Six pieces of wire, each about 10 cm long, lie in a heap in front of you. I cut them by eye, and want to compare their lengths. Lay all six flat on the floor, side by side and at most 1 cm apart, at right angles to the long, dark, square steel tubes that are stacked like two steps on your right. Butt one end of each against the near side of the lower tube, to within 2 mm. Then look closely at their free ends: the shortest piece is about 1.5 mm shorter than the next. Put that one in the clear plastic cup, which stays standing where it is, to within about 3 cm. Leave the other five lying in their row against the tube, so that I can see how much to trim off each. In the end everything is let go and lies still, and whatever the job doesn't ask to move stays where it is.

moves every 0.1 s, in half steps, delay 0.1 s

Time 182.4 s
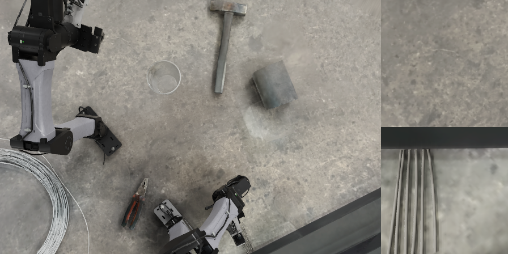C587 R542773170528563428408496460011 L430707330515589542594501466092

R520518487504494493500
R523514493506494490500
R521512493506494490500
R516514488504496493500
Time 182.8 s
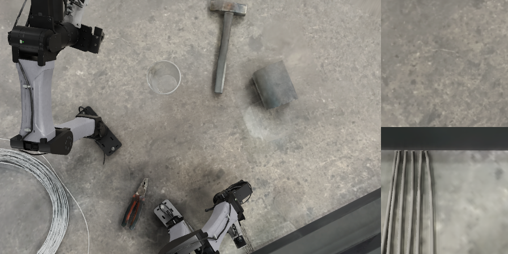C587 R543776167529564429409496459011 L430707330515589542594501466092

R515510492504496493500
R517510494504496491500
R517510492504496491500
R514512490504496491500
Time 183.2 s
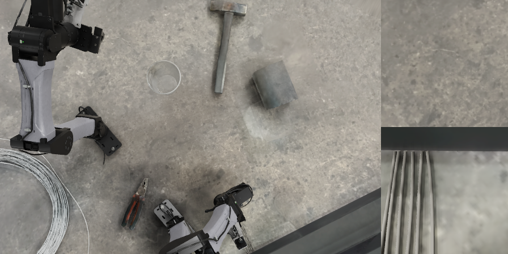C587 R544777166529564429409496458011 L430707330515589542594501466092

R515510492504496493500
R514506497504498491500
R514502499504498491500
R510502500504498491500
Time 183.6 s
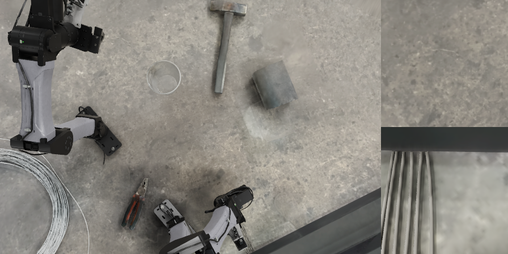C587 R544779165530564430409496458011 L430707330515589542594501466092

R510502498503498493500
R508502498503498493500
R508500500503500493500
R509498502503500493500
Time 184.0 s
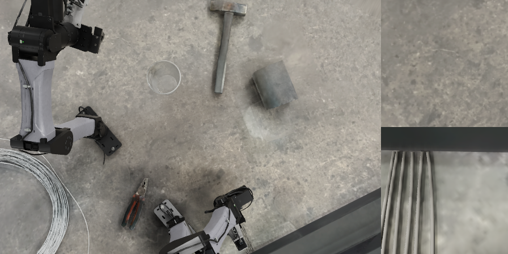C587 R544779164531564430410497457011 L430707330515589542594501466092

R506498501
hold
hold
hold
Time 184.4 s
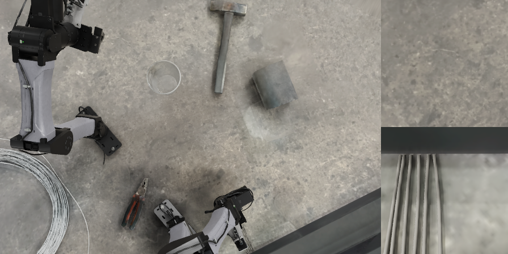C587 R545779165533564431410500457011 L430707330515589542594501466092

hold
R499502496
R501504494
R501506494
R503508497
R504508499
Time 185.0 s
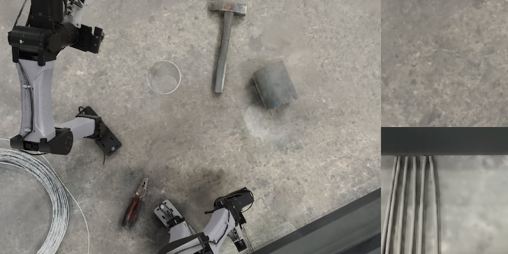C587 R545779164532564430409499458011 L430707330515589542594501466092

R502510500
R500510498
R500510498
R500510498
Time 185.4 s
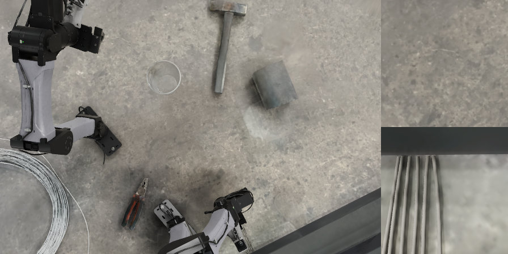C587 R546780164533564431410501457011 L430707330515589543594501466092

R498508500
R498508499
R496508499
R496508499
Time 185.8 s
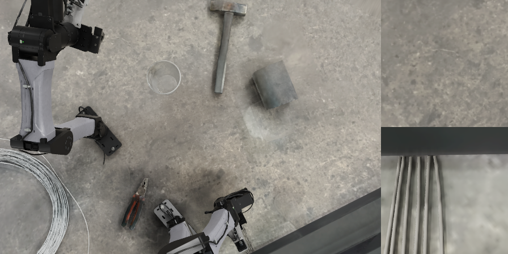C587 R546780164534564431410501457011 L430707330515589543594501466092

R498508499
R498504500
hold
hold
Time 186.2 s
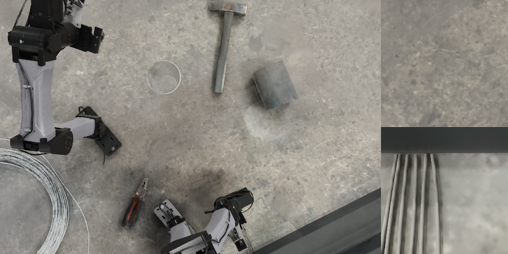C587 R546781163533564430410500457011 L430707330515589543594501466092

hold
R500502500502500500488
R500502500502500500488
hold
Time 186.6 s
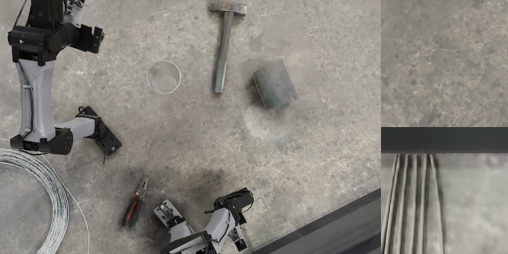C587 R546781163533564430410500457002 L430707330515589543594501466092

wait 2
R499498502
R499496502
R497488505
R497482507
R495466512
R493452514
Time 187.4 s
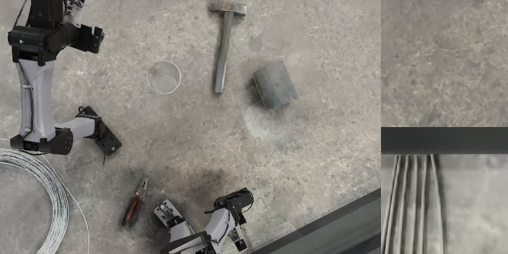C587 R545780163533564430410499457002 L430707330515589543594501466092

R492434520
R491426523
R487442515
R483464506
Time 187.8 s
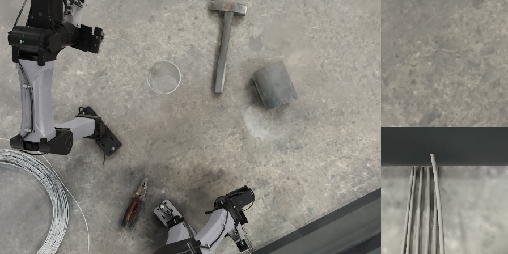C587 R546772166535564431410502456002 L430707330515589543594501466092

R482482500497502507498
R488486503
R493486506
R495486505
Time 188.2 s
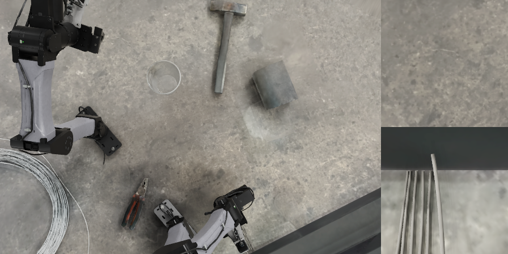C587 R545771166533564430410499457002 L430707330515589543594501466092

R497488505
R499492504
R499496502
hold
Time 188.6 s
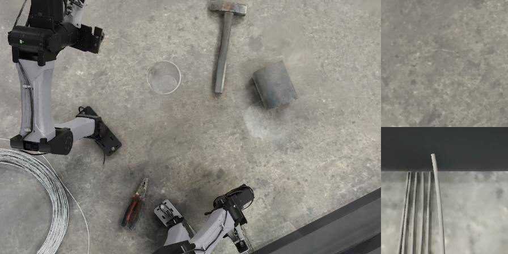C587 R544769166533564430410499457002 L430707330515589543594501466092

hold
hold
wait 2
R497484513506498499498
R489466523510494498498
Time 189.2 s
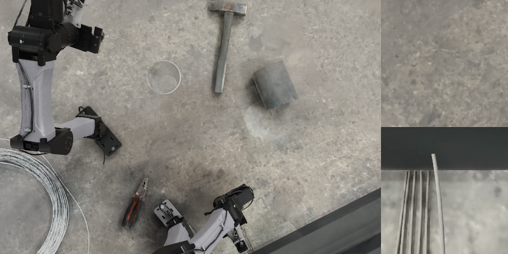C587 R544769166532564430410499457002 L430707330515589543594501466092

R482452535518490498498
R472450538519488502498
R457452543520488506498
R448452551518488508498
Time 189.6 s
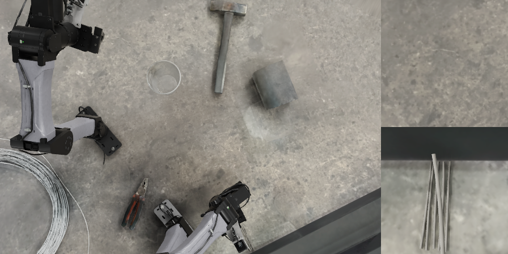C587 R543760173540569440413509451002 L430707330515589543594501466092

R441452555521488509498
R439454556521490509498
R438458552513482513498
R438464552507474519498
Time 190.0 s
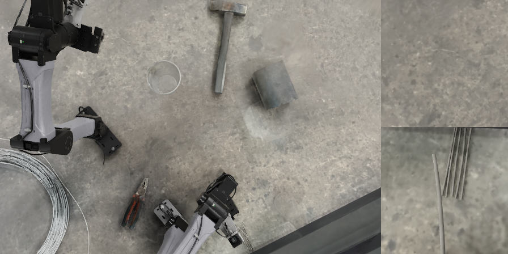C587 R537751185547576455420515443002 L430707330515589543594501466092

R452478532500480518498
R454478531498478519498
R453476538498472517498
R461480536499474515498
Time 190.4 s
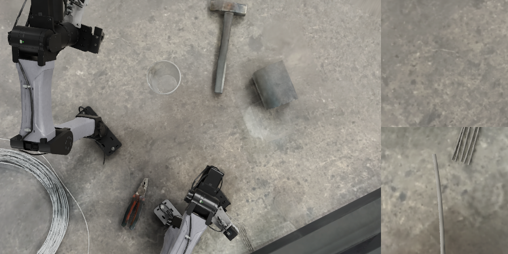C587 R529746194548581465428513431002 L430707330515589543594501466092

R460480540499474515498
R457480543499470515498
R462484540497474513498
R463486544498474511498
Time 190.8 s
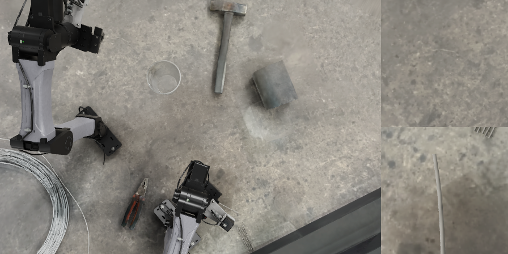C587 R524741201549584476439513422002 L430707330515589543594501466092

R460486549498474511498
R465490543498476509498
R464488548502478508498
R461488552502476508498
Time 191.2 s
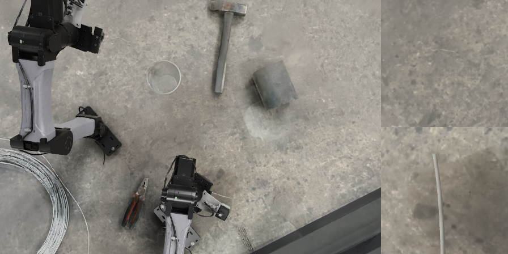C587 R518737210549586488453515413002 L430707330515589543594501466092

R467490545502480508498
R465490551504482507498
R462492558506480507498
R465494553505482505498
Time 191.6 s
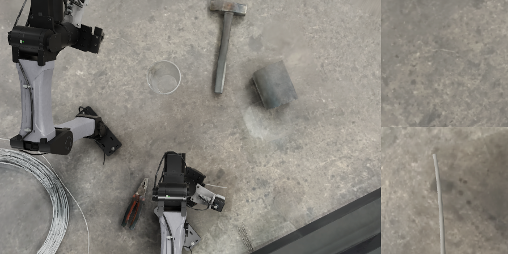C587 R512734218548588497463518409002 L430707330515589543594501466092

R465494560510484506498
R461492569514484505498
R466494566512486505498
R463496577516486506498
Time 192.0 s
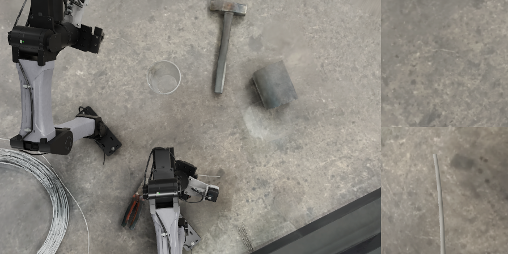C587 R506731225546589506472521406002 L430707330515589543594501466092

R460496583520488508498
R463498577520488508498
R460496583523488509498
R458494590525490510498
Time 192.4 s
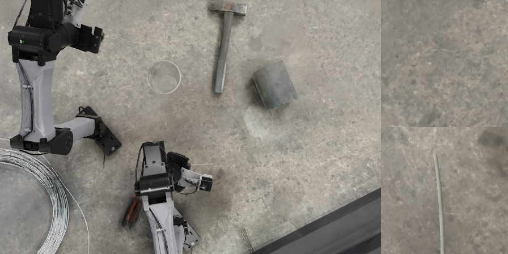C587 R501729233543589515478526406002 L430707330515589543594501466092

R463496585523492509498
R458496590525490510498
R453496595528490512498
R459496586525492510498
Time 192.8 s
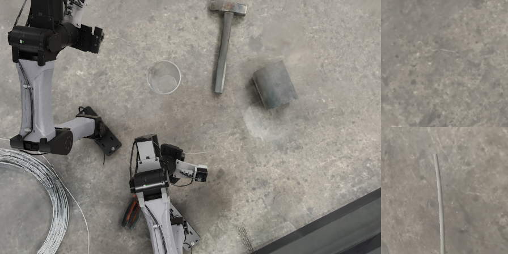C587 R496727241540589524481533408002 L430707330515589543594501466092

R455496595528492514498
R452496602528492516498
R458496590526494514498
R451496598528494516498
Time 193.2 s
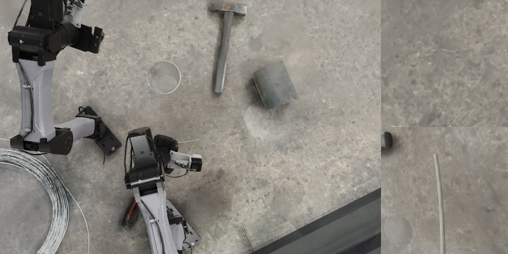C587 R491726250534588533483540410002 L430707330515589543594501466092

R448496603529492518498
R455496595526494516498
R452496602529494518498
R449494607531492519498
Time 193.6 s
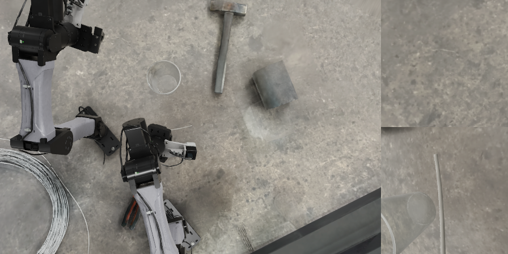C587 R486725259529587541482547413002 L430707330515589543594501466092

R453494595529494518498
R448496603530492522498
R446494609530492524498
R452494602528492522498
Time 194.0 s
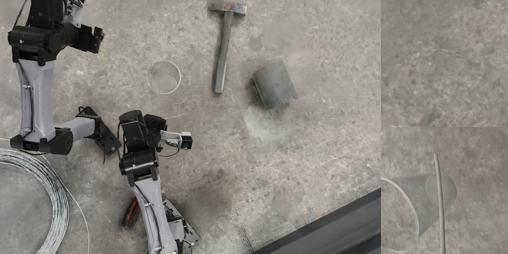C587 R481725267523585548481552416002 L430707330515589543594501466092

R452496602528492522498
R455496597528492522498
R457494597527492520498
R463492587525494519498
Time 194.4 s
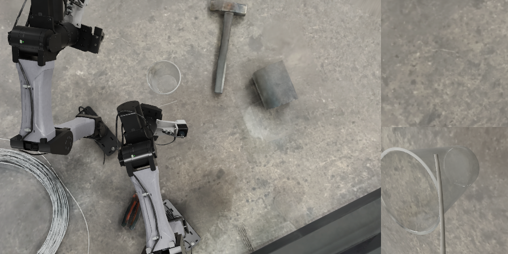C587 R475726277514583555479556420002 L430707330515589543594501466092

R469492579525494519498
R472492574525494519498
R476494572525492519498
R479498567523492517498
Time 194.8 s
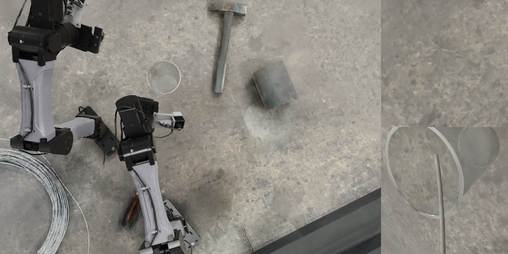C587 R471726283507580560478560423002 L430707330515589543594501466092

R484504561518494516498
R489510558517494512498
R491514558515492511498
R491514556516490508498
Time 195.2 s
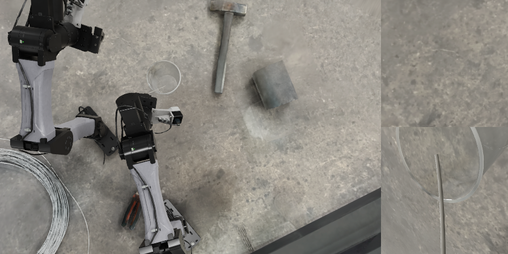C587 R469724286500577564476562425002 L430707330515589543594501466092

R494516553514490507498
R497516546514490505498
R498514542511492504498
R499514539511494502498
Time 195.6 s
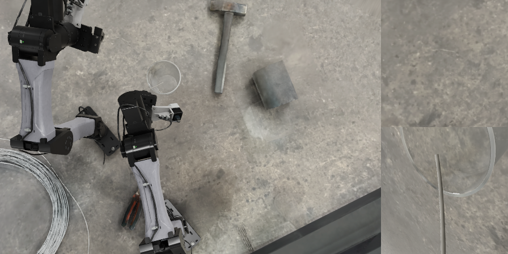C587 R468725288497575566476563426002 L430707330515589543594501466092

R501512537511494502498
R501512537510496500498
R502510533510496500498
R499500529511498502498
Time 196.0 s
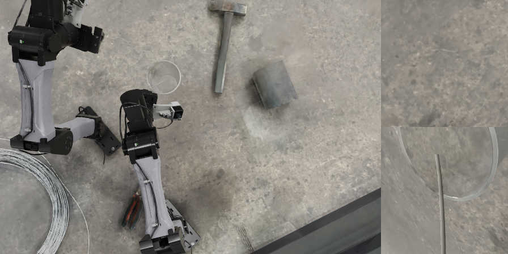C587 R468727290496576565477563426002 L430707330515589543594501466092

R497488521511498502498
R498484517511500502498
R498488509506500501498
R499492504
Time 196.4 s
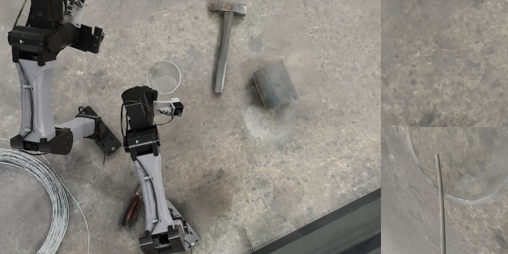C587 R468727293495573568478565428002 L430707330515589543594501466092

hold
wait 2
R506510501492500502498
R511520502487498505498
R515540511475498508498
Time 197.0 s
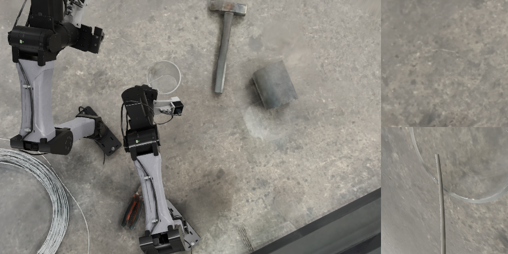C587 R468727294494573569477566428002 L430707330515589543594501466092

R517552512465496510498
R513562513458494514498
R512572505452492515498
R508578500448490516498
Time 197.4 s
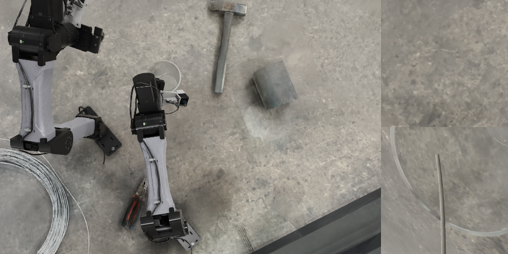C587 R472734300490580559474555421002 L430707330515589543594501466092

R505578495448490514498
R500558482458492512498
R498552474459492510498
R497544472461494509498
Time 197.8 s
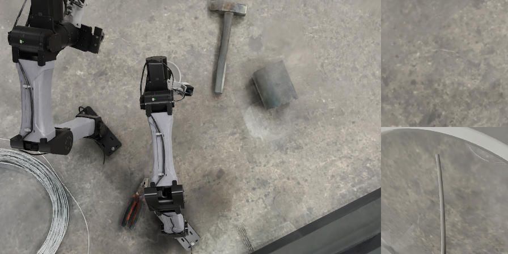C587 R474745305484588544473539412002 L430707330515589543594501466092

R499538480467496510498
R502542475467496508498
R501540471467496508498
R500532473471496507498
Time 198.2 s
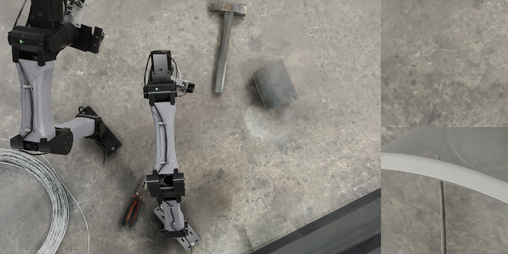C587 R474750307480592535474530408002 L430707330515589543594501466092

R499526471475498506498
R500526467474498504498
R499524471474498504498
R500526473475498506498
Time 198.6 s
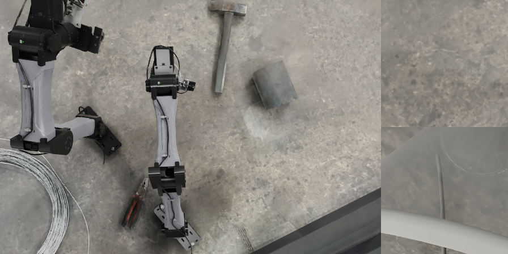C587 R474752308478593530474525407002 L430707330515589543594501466092

R501526469474498504498
R500526465474500504498
R500518465478500503498
R498514464480500503498
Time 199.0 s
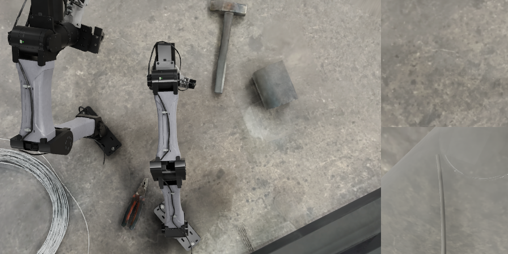C587 R475754309477594527475521406002 L430707330515589543594501466092

R498510464482500502498
R498510467482500502498
R498510467484500504498
R499510469484500504498
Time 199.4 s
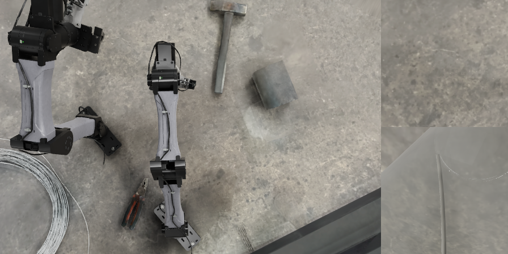C587 R475755308477594526475520405002 L430707330515589543594501466092

R499512469484500502498
R500510473486500501498
R500508482490500500498
R500504492
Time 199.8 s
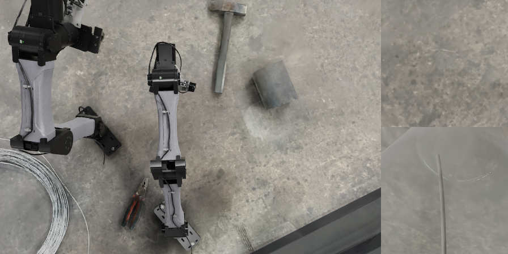C587 R474756305476595520475514404002 L430707330515589543594501466092

hold
R501498504
R501498504
hold
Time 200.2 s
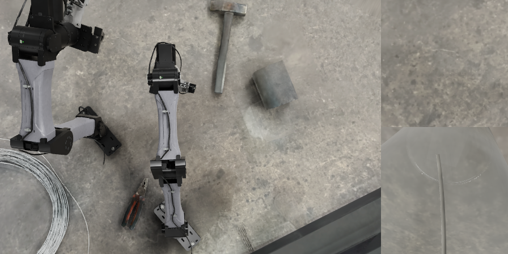C587 R474756304476595518475512404002 L430707330515589543594501466092

hold
hold
R500500502502500500514
R500500502502500500510
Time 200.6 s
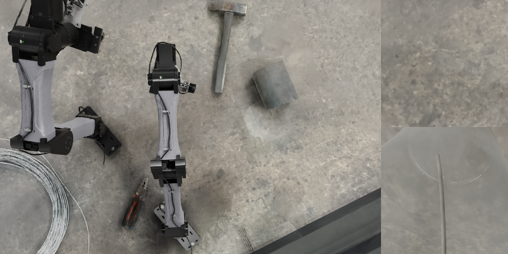C587 R474756304476595519475512404003 L430707331515589543594501466092

R500500502502500500507
hold
hold
R501496504
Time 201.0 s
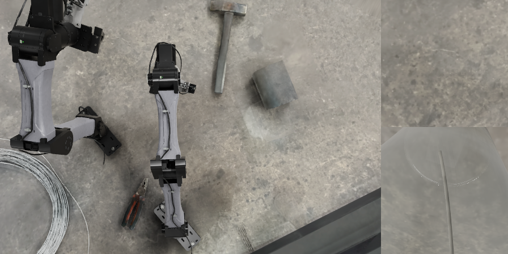C587 R474757304476596517475511404012 L430707331515589543594501466092

R501494504
R498484500508500498500
R497476497514502497500
R495446489525502494500
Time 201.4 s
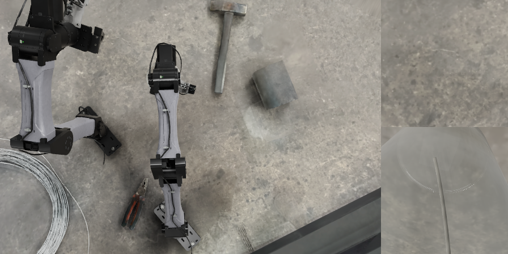C587 R474759303476596516475510404012 L430707331515589543594501466092

R492410492539504491500
R489388498553504488500
R486380503558506484500
R478386503558508484500
